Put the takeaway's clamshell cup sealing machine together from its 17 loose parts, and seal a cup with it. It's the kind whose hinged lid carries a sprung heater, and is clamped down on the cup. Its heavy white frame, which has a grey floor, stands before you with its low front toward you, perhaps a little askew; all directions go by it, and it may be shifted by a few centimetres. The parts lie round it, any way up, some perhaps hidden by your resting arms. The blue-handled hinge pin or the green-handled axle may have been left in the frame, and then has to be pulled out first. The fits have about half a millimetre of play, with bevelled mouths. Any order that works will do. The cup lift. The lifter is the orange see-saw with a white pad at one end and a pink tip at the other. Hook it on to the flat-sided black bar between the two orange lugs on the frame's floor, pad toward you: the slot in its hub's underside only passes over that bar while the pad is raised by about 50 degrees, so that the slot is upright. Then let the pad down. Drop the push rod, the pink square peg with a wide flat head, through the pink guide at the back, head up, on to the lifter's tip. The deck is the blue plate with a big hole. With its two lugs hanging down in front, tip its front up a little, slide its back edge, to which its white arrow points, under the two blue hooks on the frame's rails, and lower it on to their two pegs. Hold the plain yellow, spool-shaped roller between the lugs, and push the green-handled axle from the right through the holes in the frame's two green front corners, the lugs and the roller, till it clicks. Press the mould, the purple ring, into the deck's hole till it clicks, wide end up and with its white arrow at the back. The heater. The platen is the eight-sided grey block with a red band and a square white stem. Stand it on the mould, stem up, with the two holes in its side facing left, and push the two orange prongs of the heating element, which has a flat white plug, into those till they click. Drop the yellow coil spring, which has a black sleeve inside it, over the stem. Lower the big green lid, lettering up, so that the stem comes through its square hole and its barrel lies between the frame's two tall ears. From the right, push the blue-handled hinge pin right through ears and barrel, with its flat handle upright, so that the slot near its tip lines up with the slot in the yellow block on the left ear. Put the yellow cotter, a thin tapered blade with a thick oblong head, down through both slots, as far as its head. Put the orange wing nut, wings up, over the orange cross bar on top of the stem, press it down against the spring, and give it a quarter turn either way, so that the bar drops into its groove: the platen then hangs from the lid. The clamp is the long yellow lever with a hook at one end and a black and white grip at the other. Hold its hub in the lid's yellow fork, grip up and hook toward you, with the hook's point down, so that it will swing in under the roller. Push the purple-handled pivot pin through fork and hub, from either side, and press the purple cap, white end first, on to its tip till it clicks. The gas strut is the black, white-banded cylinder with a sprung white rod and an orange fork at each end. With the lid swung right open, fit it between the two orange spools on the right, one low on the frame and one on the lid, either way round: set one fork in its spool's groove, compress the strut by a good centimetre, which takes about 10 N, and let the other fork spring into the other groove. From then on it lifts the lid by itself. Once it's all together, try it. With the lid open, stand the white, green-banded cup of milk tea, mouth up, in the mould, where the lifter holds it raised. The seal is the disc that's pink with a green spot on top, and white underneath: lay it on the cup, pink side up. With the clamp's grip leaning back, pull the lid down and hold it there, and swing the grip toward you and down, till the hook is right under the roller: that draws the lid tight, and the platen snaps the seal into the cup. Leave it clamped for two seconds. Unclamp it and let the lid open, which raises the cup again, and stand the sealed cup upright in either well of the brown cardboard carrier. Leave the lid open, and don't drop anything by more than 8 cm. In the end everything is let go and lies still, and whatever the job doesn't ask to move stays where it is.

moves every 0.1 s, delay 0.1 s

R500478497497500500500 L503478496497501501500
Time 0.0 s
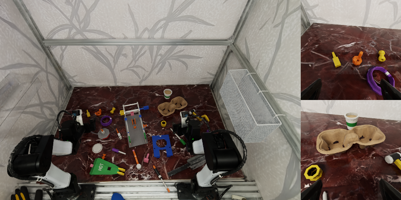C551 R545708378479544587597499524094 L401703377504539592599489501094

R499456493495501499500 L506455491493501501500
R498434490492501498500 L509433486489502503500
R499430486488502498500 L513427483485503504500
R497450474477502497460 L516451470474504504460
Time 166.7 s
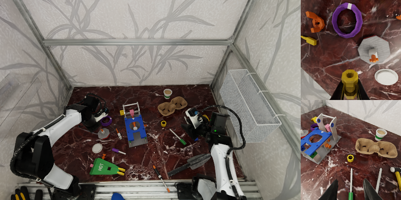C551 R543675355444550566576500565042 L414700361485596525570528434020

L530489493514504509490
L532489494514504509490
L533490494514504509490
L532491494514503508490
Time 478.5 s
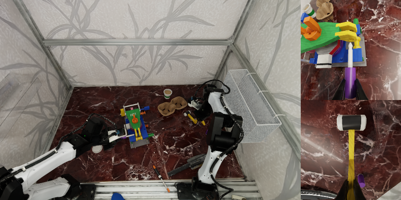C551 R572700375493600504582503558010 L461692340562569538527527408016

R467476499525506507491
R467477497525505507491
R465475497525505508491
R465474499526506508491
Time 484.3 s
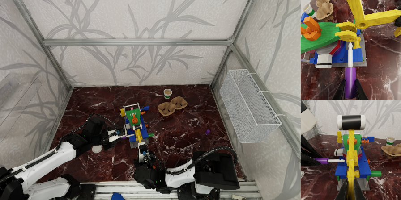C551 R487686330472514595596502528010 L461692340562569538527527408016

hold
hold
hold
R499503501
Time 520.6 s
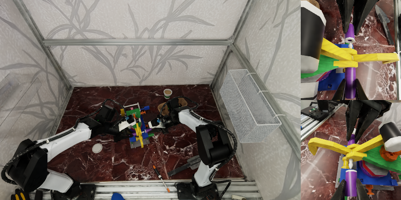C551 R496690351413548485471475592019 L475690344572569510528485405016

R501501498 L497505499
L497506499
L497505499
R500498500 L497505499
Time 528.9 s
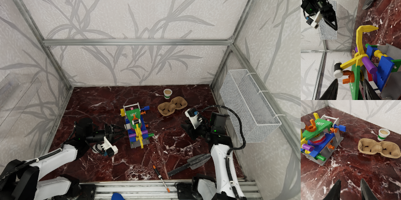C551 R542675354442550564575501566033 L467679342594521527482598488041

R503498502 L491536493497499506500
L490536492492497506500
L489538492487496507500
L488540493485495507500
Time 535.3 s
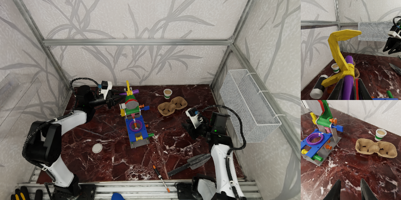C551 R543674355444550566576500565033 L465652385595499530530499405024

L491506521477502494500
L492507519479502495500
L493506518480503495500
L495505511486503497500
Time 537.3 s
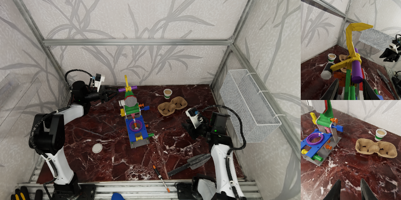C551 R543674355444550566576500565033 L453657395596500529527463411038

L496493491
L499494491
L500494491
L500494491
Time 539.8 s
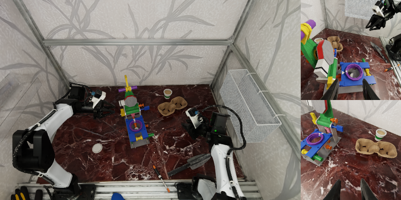C551 R543674355444550566576500565033 L452664366595529512516487402038

L520528462503511514500
L522528464504511514500
L522527465504512514500
L521525468504511513500
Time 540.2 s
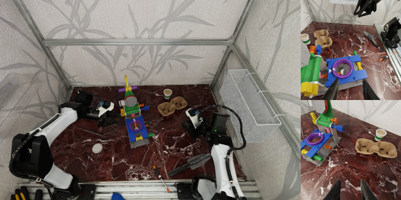C551 R543674355444550566576500565033 L459671354591541503505495400038

L522525470504512512500
L522527470504512513500
L521525472504511512500
L522525473505512512500
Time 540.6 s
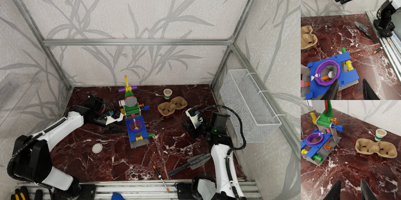C551 R543674355444550566576500565033 L466677346586550494493499400038

L523525474506512511500
L522523477506512510500
L524526477505513510500
L525528478505513511500
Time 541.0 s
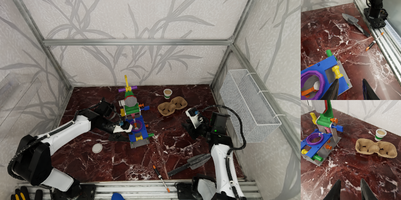C551 R543674355444550566576500565033 L475684335578560484477504403038

L523528480504512510500
L524530481504513511500
L526529482505514511500
L525526485505512509500
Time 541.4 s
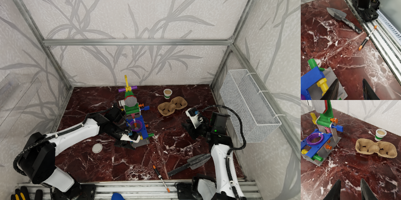C551 R543674355444550566576500565033 L482691327569568476462505407038

L527524485506514509500
L528524485506515509500
L525521489505513508500
L524525484504515509500
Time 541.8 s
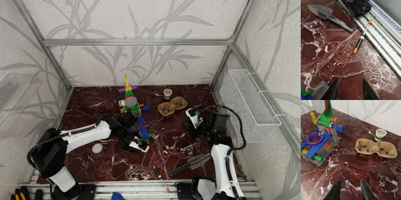C551 R543674355444550566576500565033 L491697322559575470448507415038

L520526484504515510500
L518523486503513509500
L516522485502513509500
L512520487502512509500
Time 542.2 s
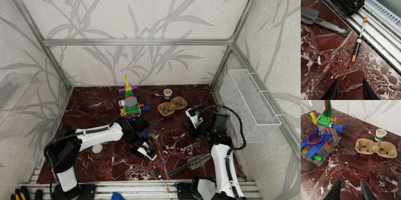C551 R543674355444550566576500565033 L498703317550580466435508424038

L511519489501512509500
L508518489501511509500
L503516490500508508500
L501515491500508508500
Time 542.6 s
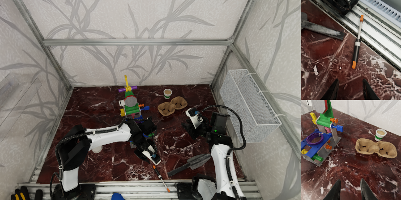C551 R543674355444550566576500565033 L502706315542583463427507433038

L501514491499508508500
L503515491499509508500
L502516490499510508500
L501516489499510509500
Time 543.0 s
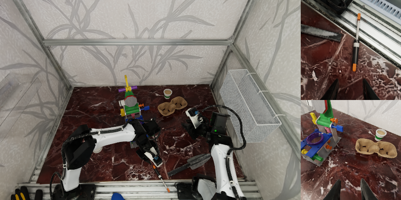C551 R543674355444550566576500565033 L504708314537585462422507438038

L500514490499508508500
L498512492499505507500
L496511493498503506500
L496510494498502506500
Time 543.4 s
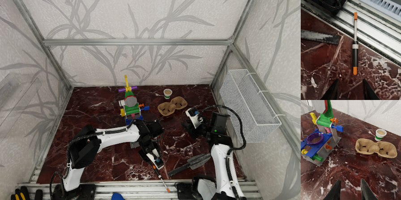C551 R543674355444550566576500565033 L505709313532586461417506444038

L497509494498501505500
L497509494498501505500
L498508495498501505500
L498505496498500503500
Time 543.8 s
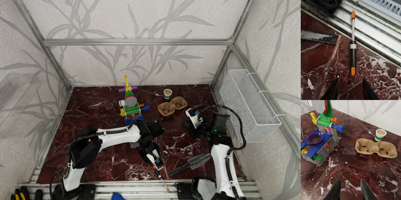C551 R543674355444550566576500565033 L505710313530587460417504445038

L499502499
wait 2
L502507495
L504513492
L506518489
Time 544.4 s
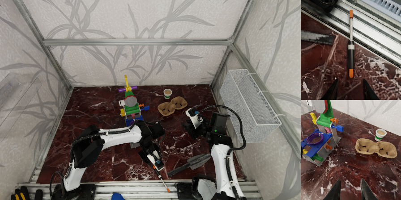C551 R543674355444550566576500565033 L505712311527587459416501446038

L505517490
L504517493
L504515496
L503514496
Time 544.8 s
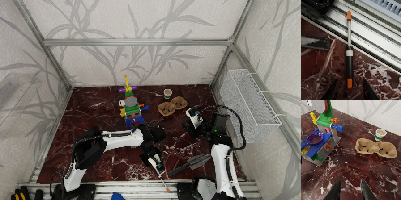C551 R543674355444550566576500565033 L506715308527587458416500446038

L503514495
L503514495
L503514495
L502514496
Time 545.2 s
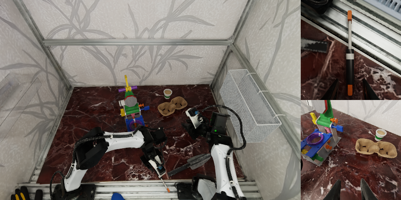C551 R543674355444550566576500565033 L507718307527587459416501446038

L501512497
L500509498
L500507499
L499506499
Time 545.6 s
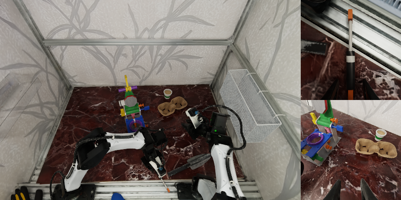C551 R543674355444550566576500565033 L508720307527587459416501446038

L499506499
L498506498
L499505499
L499504499
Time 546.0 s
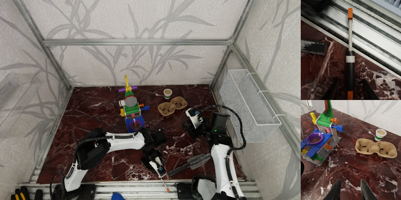C551 R543674355444550566576500565033 L507720307527587459416500445038

hold
hold
hold
hold
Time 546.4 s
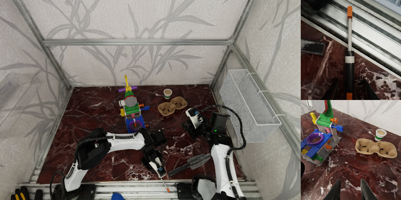C551 R543674355444550566576500565033 L507721307528587459416500445038

L500500500500501500462
L500500500500501500462
L500500500500501500484
L500499500500501500488
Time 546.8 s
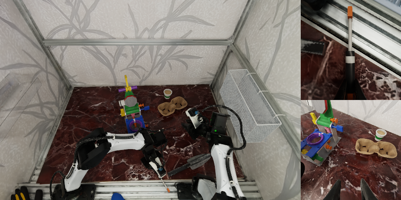C551 R543674355444550566576500565033 L507721307528587459416500445013

L500499500500501500488
L500499500500501500488
hold
hold
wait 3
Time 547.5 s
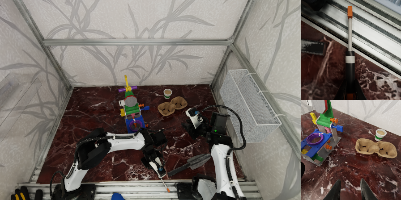C551 R543674355444550566576500565033 L507721307528587459416501446013

hold
R499499500505499494500 L500490500
R499498501510498488500 L500480500
R498496501515498483500 L500475500
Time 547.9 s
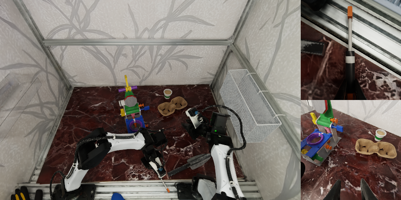C551 R543673355444550567576497565033 L507721306527587458416500446013

R496498501517498480500 L501472501
R494500501517499479505 L500475500
R493500502517499478505 L500477501
R492497503518500478500 L500478502502499497490
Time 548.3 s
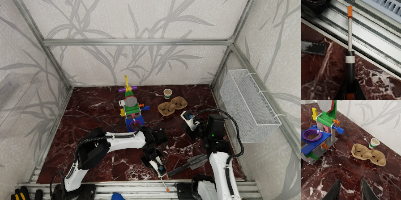C551 R540670353449546572569473567037 L507718306524587457416497446013

R491496503518501478500 L501477503502499496490
R489494503519502478500 L502476504503499495490
R488492504519503478500 L502476505503499495490
R487491504520505478500 L502477506503499495490
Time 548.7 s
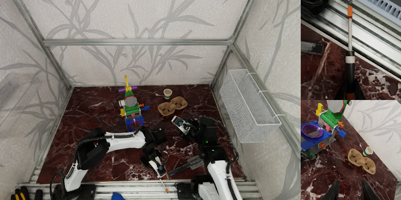C551 R534667351452543577559451564038 L506718306523587456416495446013

R486490505520506478500 L501478506503499495490
R485490505521507479500 L501478506503500495490
R485487506522507479500 L500478506503500495490
R495489508517509485500 L501479506503499495490
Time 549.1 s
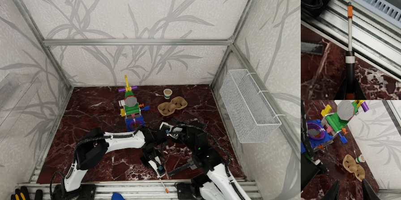C551 R523664348455536582541427555038 L505716306523587456416496447013

R505492511512510491500 L502480507503499495490
R512496512507510496500 L502481507503499495490
R510497510505508498500 L502481507503499495490
R506499507504506500500 L502481507503498495490
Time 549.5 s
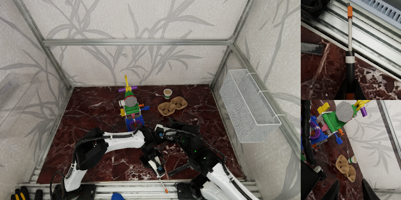C551 R521662349461532586535418546038 L505716305523587456415496447013

R505499507503505500500 L502483506502498496490
R503500505502503500500 L501490504
R501500503
L499503500
